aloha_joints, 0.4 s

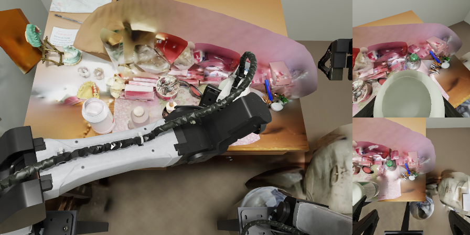R joints -14 76 99 -84 -5 -11, 270 -360 324, 48 -2 -87, -2 -100 1, 93. L joints -70 118 95 -20 -36 -26, 278 -173 187, 76 -37 -54, -46 -89 -3, 71. Camera 1 -25 720, 38 -3 -92, -2 -100 3
[-1.222, 2.052, 1.666, -0.342, -0.625, -0.449, 0.76, -0.237, 1.324, 1.725, -1.472, -0.094, -0.200, 1.00]

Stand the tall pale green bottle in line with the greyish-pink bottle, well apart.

[-1.161, 1.861, 1.727, -0.540, -0.660, -0.455, 0.32, -0.237, 1.324, 1.725, -1.472, -0.094, -0.200, 1.00]
